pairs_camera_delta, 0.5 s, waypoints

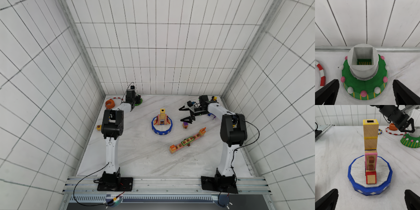R 171 69 912, -95 20 24, 1 -76 66, 91. L -199 -65 1097, -1 -30 95, 100 1 1, 73. Camera 893, 0 -65 -76

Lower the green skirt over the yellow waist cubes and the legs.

R: position x=+0 y=+0 z=+0 rotation rx=+0.1 ry=+0.0 rz=-0.1 grip=+1 | L: position x=-6 y=-13 z=+14 rotation rx=+2.5 ry=-0.1 rz=-0.5 grip=+1
